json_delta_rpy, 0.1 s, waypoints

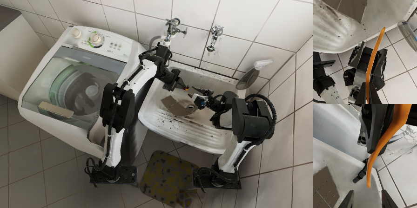R 389 -128 409, 61 79 -8, 60 -39 70, 38. L 373 -83 461, -15 -80 -58, 79 -45 42, 4. Camera -82 22 1140, 47 3 -88, 4 -100 -1

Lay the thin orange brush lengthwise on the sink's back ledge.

{"right": {"position": {"x": 8.8, "y": 16.9, "z": 7.5}, "rotation": {"roll": 2.3, "pitch": -2.7, "yaw": 1.9}, "grip": 0.40}, "left": {"position": {"x": 0.0, "y": 0.3, "z": 0.0}, "rotation": {"roll": 0.2, "pitch": 0.3, "yaw": -0.2}, "grip": 0.00}}
